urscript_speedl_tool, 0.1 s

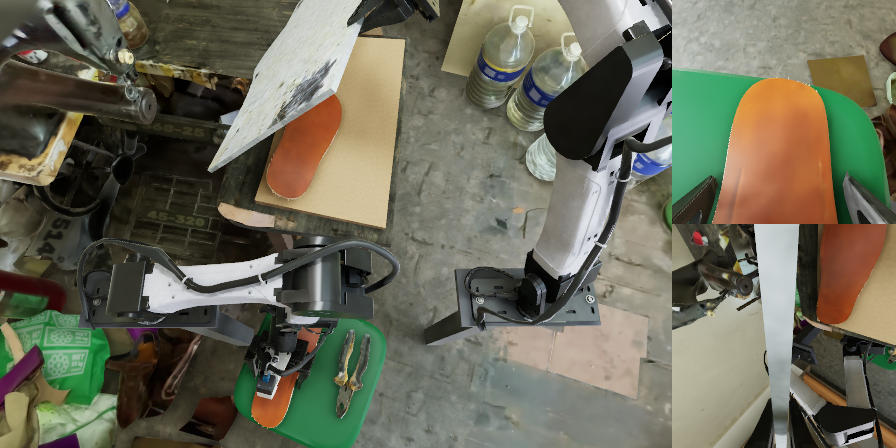R 25 435 435, -72 68 -16, 69 65 -32, 9. L -135 965 -1, -17 68 -71, -97 0 23, 91. Camera 716, -1 94 34, 100 1 0

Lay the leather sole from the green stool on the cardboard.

speedl(in_tool([0.000, 0.000, 0.000, 0.00, 0.00, 0.00]), a=5) # right
rq_move(255) # right
speedl(in_tool([-0.003, -0.003, 0.002, 0.00, 0.00, 0.00]), a=5) # left
rq_move(0) # left
